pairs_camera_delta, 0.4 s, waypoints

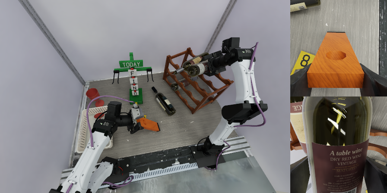R 384 -192 725, 2 -10 99, 33 94 9, 74. L -23 150 643, 86 6 51, 26 81 -53, 62. Camera 824, -1 -54 -84

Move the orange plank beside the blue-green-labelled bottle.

R: position x=+0 y=+6 z=+11 rotation rx=-0.5 ry=-0.2 rz=-0.1 grip=-15 | L: rotation rx=+0.0 ry=-0.1 rz=+0.0 grip=-22
